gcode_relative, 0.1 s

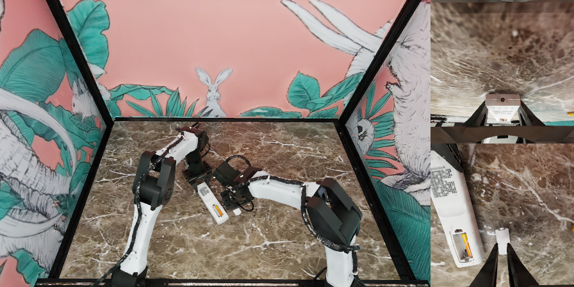R 292 -8 39, 23 7 -97, 39 -92 3, 15. L 366 115 17, -33 -19 -93, 54 -84 -2, 48. Camera -109 61 881, 63 0 -78, 1 -100 0

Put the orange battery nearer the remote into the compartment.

T1 G91 G1 X16.8 Y-19.0 Z1.5 A-0.4 B1.8 C-2.9 S30.5
T2 G91 G1 X0.0 Y0.0 Z0.0 A0.0 B0.0 C0.0 S29.9
